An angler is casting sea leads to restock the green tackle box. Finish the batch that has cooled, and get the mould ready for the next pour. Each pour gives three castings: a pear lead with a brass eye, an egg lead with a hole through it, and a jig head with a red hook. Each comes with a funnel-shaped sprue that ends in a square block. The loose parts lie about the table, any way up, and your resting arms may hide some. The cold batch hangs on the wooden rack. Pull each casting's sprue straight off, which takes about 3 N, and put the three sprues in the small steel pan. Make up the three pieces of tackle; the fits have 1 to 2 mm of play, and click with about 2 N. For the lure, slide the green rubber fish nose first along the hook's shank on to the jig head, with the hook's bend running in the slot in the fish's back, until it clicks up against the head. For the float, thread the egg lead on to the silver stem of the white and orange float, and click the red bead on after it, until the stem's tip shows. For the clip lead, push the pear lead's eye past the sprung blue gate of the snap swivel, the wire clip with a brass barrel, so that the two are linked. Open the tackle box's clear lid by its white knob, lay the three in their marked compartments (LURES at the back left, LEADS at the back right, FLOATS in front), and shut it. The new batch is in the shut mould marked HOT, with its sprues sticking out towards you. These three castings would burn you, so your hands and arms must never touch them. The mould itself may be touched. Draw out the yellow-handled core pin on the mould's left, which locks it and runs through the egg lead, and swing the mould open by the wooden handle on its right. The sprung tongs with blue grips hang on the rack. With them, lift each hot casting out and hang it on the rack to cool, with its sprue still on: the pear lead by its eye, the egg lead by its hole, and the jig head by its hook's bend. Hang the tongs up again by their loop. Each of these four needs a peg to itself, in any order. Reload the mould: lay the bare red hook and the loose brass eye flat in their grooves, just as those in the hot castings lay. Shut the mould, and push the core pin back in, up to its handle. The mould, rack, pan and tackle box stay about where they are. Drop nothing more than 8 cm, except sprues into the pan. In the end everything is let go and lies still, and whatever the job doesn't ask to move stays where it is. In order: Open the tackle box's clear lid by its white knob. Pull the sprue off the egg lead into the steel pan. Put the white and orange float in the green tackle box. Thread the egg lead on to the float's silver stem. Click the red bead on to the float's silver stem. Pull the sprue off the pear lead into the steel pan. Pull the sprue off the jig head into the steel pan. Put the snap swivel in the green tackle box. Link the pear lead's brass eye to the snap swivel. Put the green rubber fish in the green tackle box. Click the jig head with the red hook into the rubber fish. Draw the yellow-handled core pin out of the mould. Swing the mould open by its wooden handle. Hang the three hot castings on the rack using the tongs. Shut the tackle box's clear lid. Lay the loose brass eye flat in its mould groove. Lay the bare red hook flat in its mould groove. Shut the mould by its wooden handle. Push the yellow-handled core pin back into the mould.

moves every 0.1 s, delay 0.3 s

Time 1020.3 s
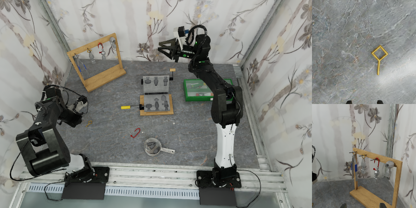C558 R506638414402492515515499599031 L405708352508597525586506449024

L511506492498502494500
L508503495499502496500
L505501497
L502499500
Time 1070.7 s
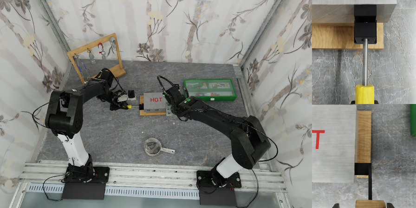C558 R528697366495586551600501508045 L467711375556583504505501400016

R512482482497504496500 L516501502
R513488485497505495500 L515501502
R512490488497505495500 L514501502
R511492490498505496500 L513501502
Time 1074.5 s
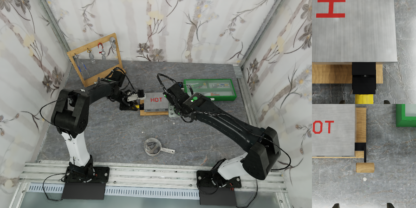C558 R529682356497587550600500507045 L478711375558581502505499400037

L482456494503502499500
L493472491502503499500
L501488489500504499500
L503492492500503498500
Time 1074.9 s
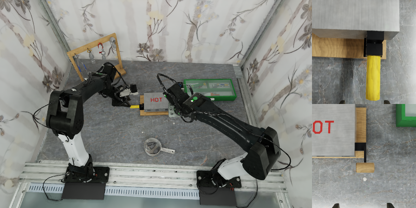C558 R529682356497587550600500507045 L468702377556583504509499400037

L504491495501503498500
L504491497502503498500
L504491498502502498500
L504491499503502498500
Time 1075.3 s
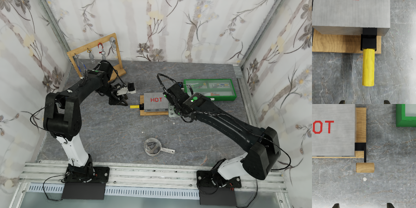C558 R529682356497587550600500507045 L467699376555583503508498400037

L504492500502501498500
L503495500
L502498500
hold
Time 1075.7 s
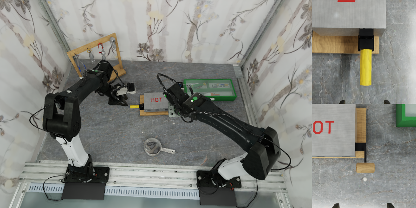C558 R529682356497587550600500507045 L467698375556583503506499400037

hold
hold
hold
hold
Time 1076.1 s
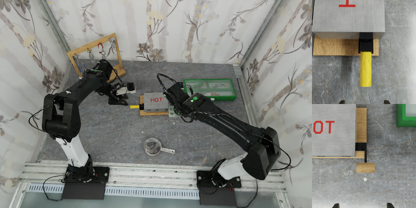C558 R529682356497587550600500507045 L467697375557582503506500400037

hold
hold
hold
hold
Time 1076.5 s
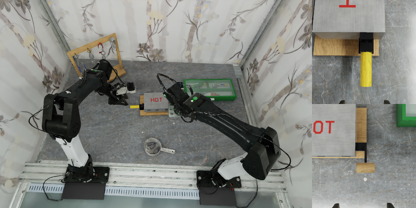C558 R529682356497587550600500507045 L467697375557582503506500400037

hold
hold
hold
hold
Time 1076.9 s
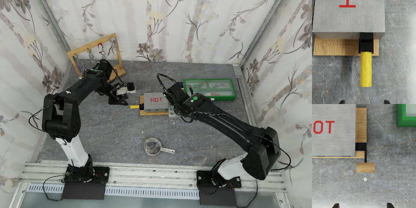C558 R529682356497587550600500507045 L467697375557582503506500400037

done
